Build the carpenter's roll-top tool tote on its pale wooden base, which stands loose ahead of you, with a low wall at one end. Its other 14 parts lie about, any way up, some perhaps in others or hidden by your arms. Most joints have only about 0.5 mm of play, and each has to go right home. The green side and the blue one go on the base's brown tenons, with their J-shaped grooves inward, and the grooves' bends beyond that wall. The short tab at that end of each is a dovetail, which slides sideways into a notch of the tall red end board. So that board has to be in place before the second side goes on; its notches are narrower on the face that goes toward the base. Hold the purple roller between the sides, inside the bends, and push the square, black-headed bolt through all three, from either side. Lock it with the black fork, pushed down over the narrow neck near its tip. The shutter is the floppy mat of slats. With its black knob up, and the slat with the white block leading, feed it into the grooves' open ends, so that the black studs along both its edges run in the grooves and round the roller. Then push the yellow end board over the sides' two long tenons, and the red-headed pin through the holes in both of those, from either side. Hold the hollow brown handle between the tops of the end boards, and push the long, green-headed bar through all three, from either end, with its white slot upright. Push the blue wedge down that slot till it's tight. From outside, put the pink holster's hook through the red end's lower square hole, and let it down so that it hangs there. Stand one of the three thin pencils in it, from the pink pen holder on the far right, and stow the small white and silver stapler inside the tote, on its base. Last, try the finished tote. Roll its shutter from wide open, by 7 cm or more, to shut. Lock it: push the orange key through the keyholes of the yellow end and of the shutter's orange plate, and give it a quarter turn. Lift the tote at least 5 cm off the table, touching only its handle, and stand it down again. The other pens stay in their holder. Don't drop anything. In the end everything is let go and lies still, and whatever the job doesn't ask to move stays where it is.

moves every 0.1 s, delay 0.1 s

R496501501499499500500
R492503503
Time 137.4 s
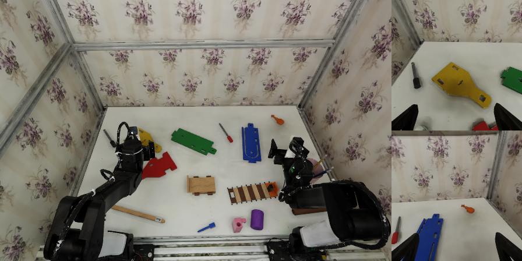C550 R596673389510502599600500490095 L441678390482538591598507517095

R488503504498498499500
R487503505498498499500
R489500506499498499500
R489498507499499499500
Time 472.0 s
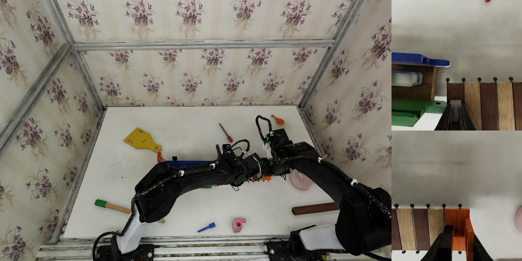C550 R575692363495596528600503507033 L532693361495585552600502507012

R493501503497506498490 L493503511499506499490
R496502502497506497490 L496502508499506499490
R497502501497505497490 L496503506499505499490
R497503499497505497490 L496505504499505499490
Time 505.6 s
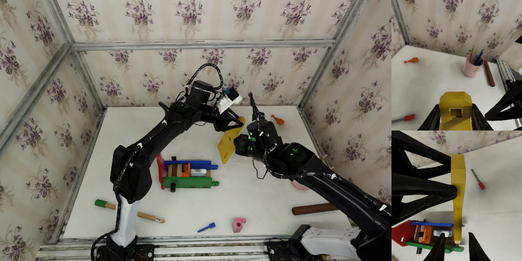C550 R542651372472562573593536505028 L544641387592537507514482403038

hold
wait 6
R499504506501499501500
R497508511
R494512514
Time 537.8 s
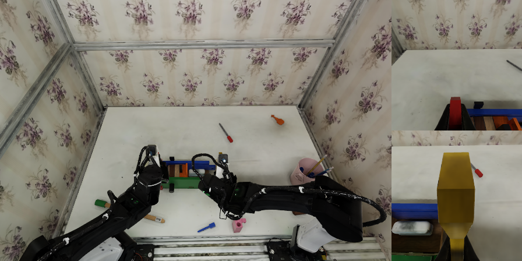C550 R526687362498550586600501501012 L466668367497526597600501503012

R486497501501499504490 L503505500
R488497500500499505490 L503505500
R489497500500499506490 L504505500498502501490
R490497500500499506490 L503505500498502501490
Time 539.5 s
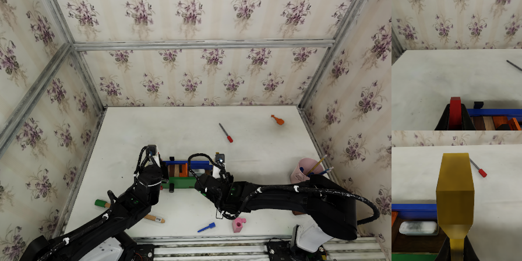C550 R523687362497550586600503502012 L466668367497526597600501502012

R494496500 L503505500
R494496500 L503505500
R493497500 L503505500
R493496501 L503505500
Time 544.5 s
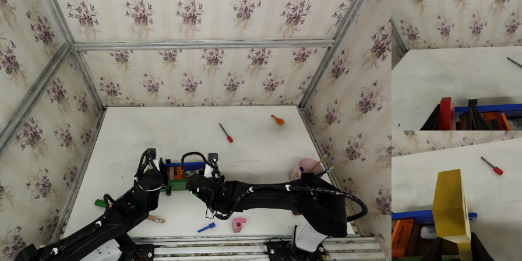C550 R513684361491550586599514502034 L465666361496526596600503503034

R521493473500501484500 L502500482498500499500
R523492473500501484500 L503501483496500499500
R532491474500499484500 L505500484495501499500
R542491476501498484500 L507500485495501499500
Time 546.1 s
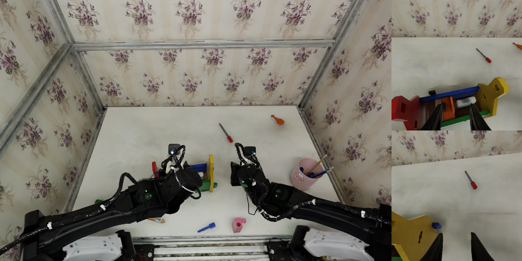C550 R543674364481544588598517513034 L491652350509545589600493494034

R528537524494489481500 L524511502488497507500
R522540525493488481500 L522514503488497507500
R521544528492488482500 L522514503488497507500
R516540515491490483500 L512515501491497507500
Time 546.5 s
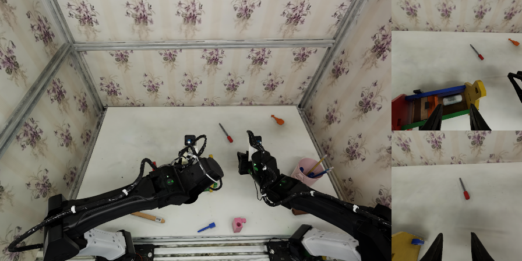C550 R552677378478543587598511519034 L504649353508554584600492495034

R511537516492490485500 L512517503491497508500
R508533521493491487500 L513520505490497509500
R510536531492491487500 L521518509489496509500
R512532521492494488500 L512520507491497509500
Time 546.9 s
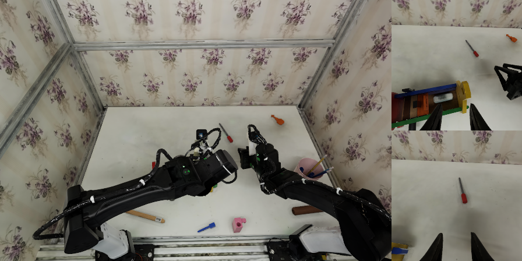C550 R553681386473545585596509525034 L511649354508559580600492496034

R506531520493493489500 L507527507491496510500
R502533522493493489500 L503531509491496510500
R502539531492493489500 L509532514490495510500
R507538520491496489500 L503530512492495509500
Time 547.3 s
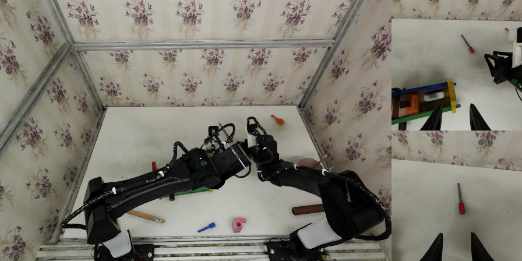C550 R553684399469544584595507531034 L520652357507565575600493497034

R504538517491496489500 L496532509493496509500
R500538515491495490500 L489531507495496509500
R499541518491496490500 L488531508496496508500
R503544514490497489500 L489533508496497509500
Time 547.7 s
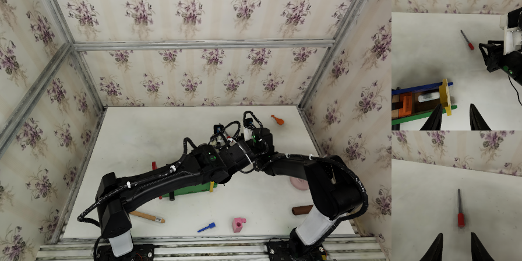C550 R550686408466543584593506535034 L522655359505568573600494498034

R506540505490498489500 L490533507497497509500
R506539502490498490500 L490529505497497508500
R506540500490499490500 L490526504498497508500
R506542499489500490500 L489524504498497508500
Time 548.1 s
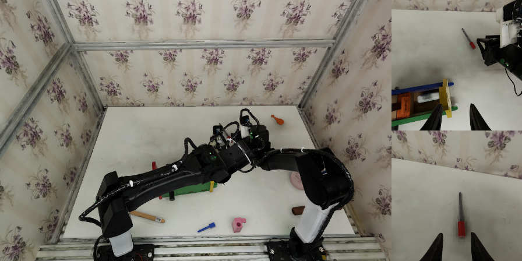C550 R548688412464542583592505538034 L522657360505569572600494499034

R507544497489500490500 L489523504498497508500
R507542496489500490500 L489523504498497509500
R506541497489500490500 L490519503498498508500
R506541497489500490500 L492512502499498506500
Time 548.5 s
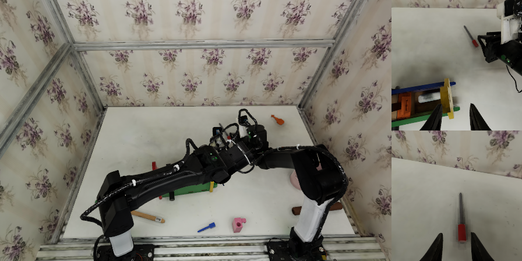C550 R547691415464542583592505538034 L521662361501570571600498500034

R506541496489500490500 L493504501500499504500
R507540493489500489500 L495499501
R508539491489500489500 L496499500
R509537491489500490500 L497499500
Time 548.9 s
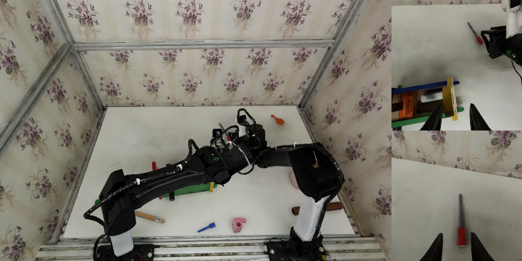C550 R547692416463542583592505538034 L520663361499571571600501501034

R510537491489500490500 L498499500
R510537490488500490500
R509538490488500489500
R509536490488500490500
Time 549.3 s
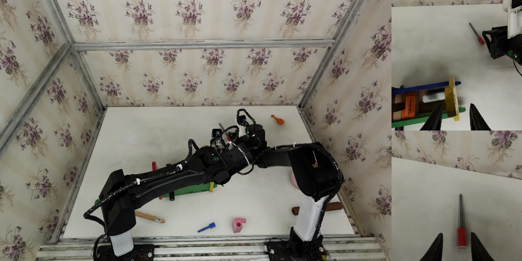C550 R547694416463543582592504539034 L519663361498570571600502501034

R508530490489501492500
R507522491491501494500
R505514493494501496500
R504510495495501498500
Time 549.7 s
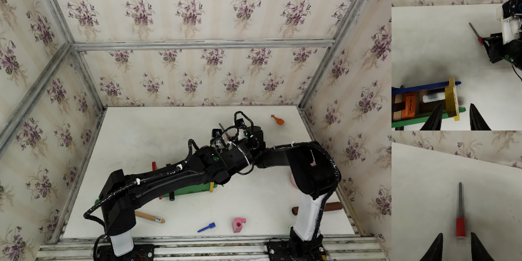C550 R548700414466551579592501540034 L519663361498570571600502501034

R502506497497501499500
R501503498
hold
hold
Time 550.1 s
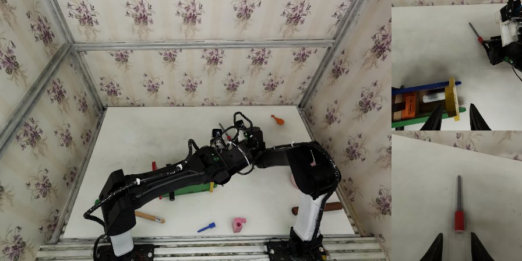C550 R549701413467554578592500539034 L519663361498570571600502501034

hold
R500498501
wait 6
R500500502498500500500
R501502504496501499500
R500505506492501497500
R500510505489501496500
R500517503486501495500
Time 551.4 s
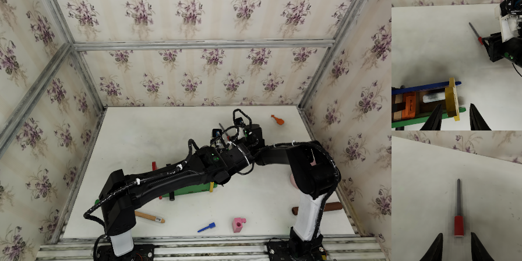C550 R548699416467555577592500539034 L519663361498570571600502501034

R501522499484501494500
R501524498482501493500
R501523497482501493500
R501524497485500494500
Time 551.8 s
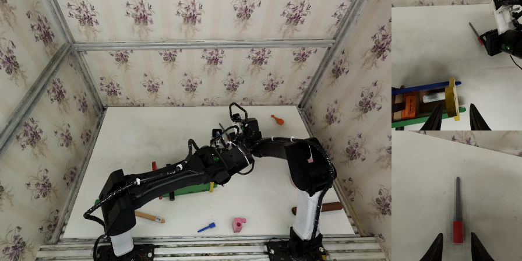C550 R547701419470564571592501538034 L519663361498570571600502501034

R501526496487500495500
R501530497490500496500
R499529500493500497500
R498524502495500498500
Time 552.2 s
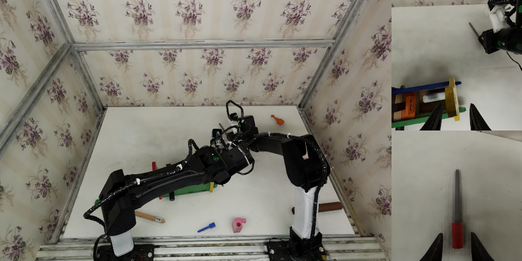C550 R547706420473571565593501538034 L519663361498570571600502501034

R498519503497500498500
R498511502
R499506501
R500504500
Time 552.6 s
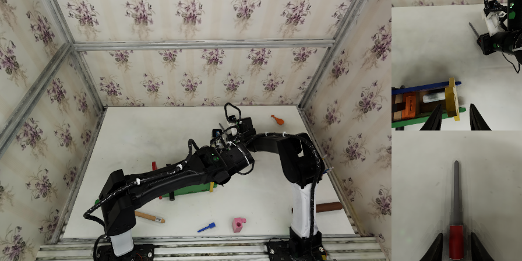C550 R547711421474573563593501538034 L519663361498570571600502501034

R500504500
R500504499
R499504499
R500504500
R500504500
R500503499499500500473
R500501499499500500473
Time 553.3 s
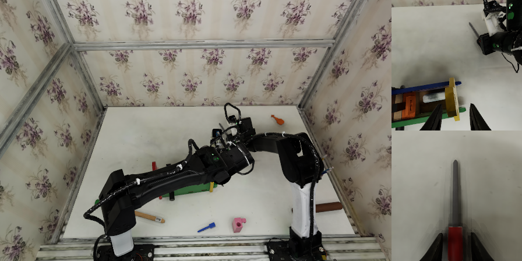C550 R547711422474573563593501537027 L519663361498570571600502501034

R500500499499500500487
R500500499500500500491
R500500499500500500491
R500500499500500500491
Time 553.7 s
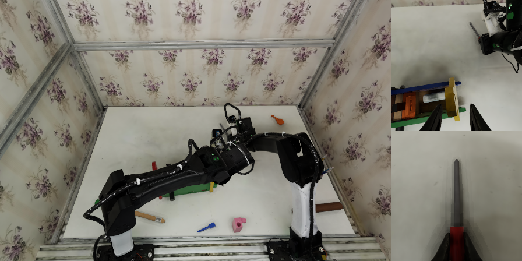C550 R547712421474573563593501537017 L519663361498570571600502501034

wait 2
R500493499
R500486499
R500479499
R500471498
R500472498
R500474499
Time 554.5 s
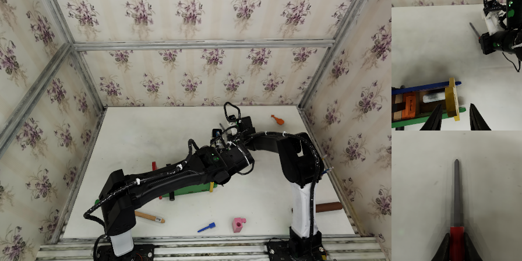C550 R547711421475575561593501537017 L519663361498570571600502501034

R499477502503500501490
R499479503503500501490
R498478504504500501490
R498477505504500502490
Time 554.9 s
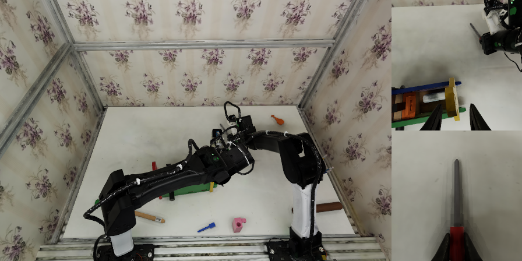C550 R547710420475577560593501537017 L519663361498570571600502501034

R498479505504500502490
R498484504503500501490
R499493502
hold
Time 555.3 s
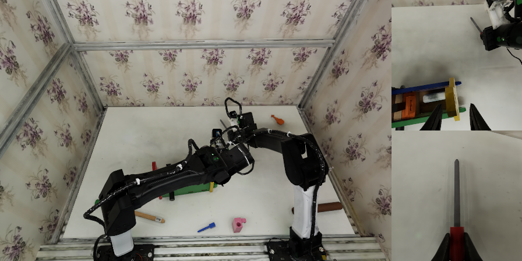C550 R547704422474574563593501537017 L519663361498570571600502501034

R501505498
R501504498
R500504498
R500504499
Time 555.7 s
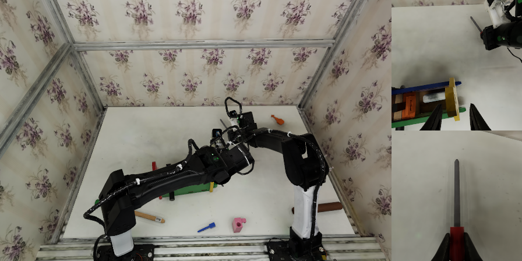C550 R547703422474574563593501537017 L519663361498570571600502501034

R500504499
R500503499
R500503499
R500503499
R500503499
R504492499 L500497499498499499500
R508481498 L499494499497498499500
R514468495500501500490 L499493498496498499500
R518454494 L499494498495497499500
R522446494504502501490 L498500497494497500500
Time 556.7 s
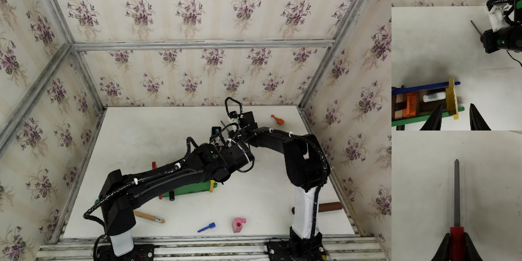C550 R548702419476576560593501537017 L519660361499571570600500501034

R525448490503502501490 L498503496493497501500
R525455484 L499506496493497502500
R523462479 L500508497493497503500
R522467474499499500490 L500510497492497503500
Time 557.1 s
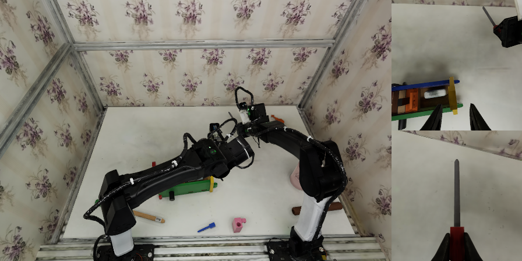C550 R556683416477572565595500533017 L519656360500573568600497504034

R521470470 L499511497491497503500
R520474467498499499490 L499511497491497503500
R519476465497499499490 L499510496491497503500
R518478463497499499490 L500510496490496503500
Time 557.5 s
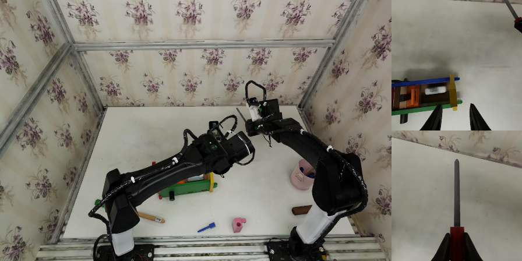C550 R562671409478571567595500531017 L518655360499577564600496506034

R517480461497499500490 L500510495490496503500
R516483459497499500490 L499512496489495503500
R514485457497500500490 L497513495489495504500
R512486457496500500490 L497514496488495504500
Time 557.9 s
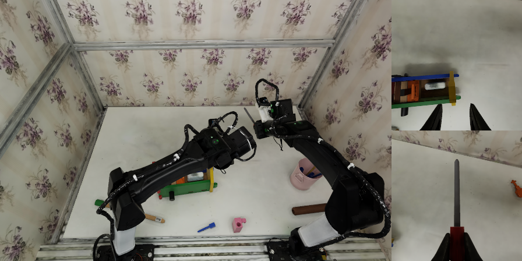C550 R568662397479571568596500529017 L519654360498581559599495510034

R509489455496500500490 L498520497489495504500
R508492454496501500490 L498525498491496504500
R506496452496501499490 L498529499492497504500
R504499452496502499490 L499526499493498504500
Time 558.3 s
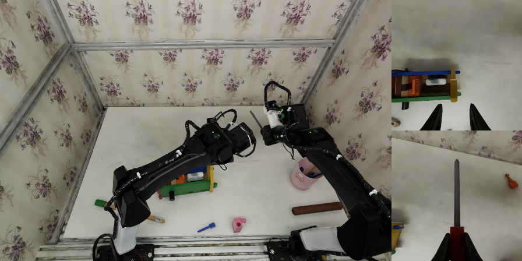C550 R570656386479570568596500529017 L518655360497584554599496513034

R501502452496502499490 L501522500495498504500
R500505452496503500490 L503517500496498503500
R498509453496504500490 L503516500497499503500
R496512454496505499490 L503516500497499503500
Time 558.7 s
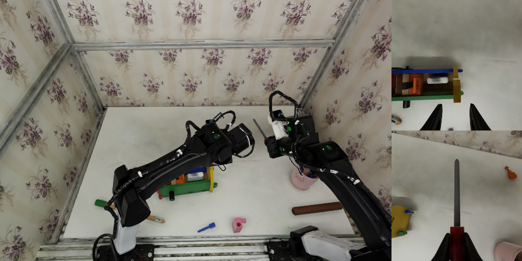C550 R569653371479570568596500529017 L517657359495585552599497514034

R495514455496505499490 L503516500497499503500
R495517457496507499490 L503515500497499503500
R495519459497508499490 L502511499498499502500
R497518468497508498490 L500505499
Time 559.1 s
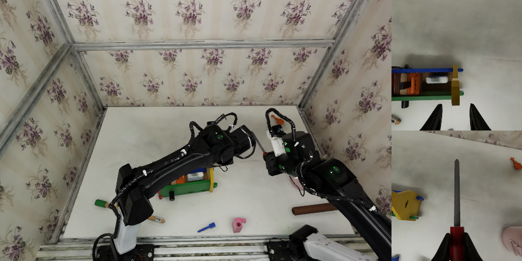C550 R564655353478570568596501530017 L518661360493586550599500515034

R497520471497509498490
R497521472498510498490 L500498499
R493525470499509498490 L500497499
R493525471499511498490 L500497499
